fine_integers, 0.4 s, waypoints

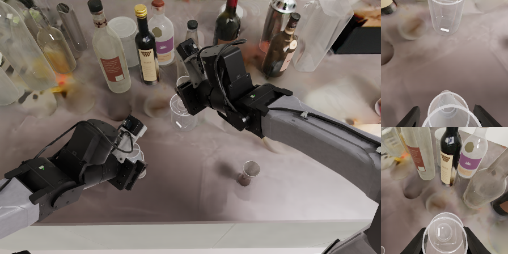R 409 -12 190, 66 47 -59, 59 -80 2, 45. L 258 118 107, 50 -38 -78, -60 -80 0, 69. Camera 3 3 702, 49 -4 -87, -3 -100 3
40941,-1219,19046,-24495,-8224,-12634,4525,25779,11780,10677,26339,-8849,9334,6880

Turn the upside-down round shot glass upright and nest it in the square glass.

41593,-853,13859,-25336,-8402,-11533,0,26042,11365,9864,26339,-8806,9233,6862
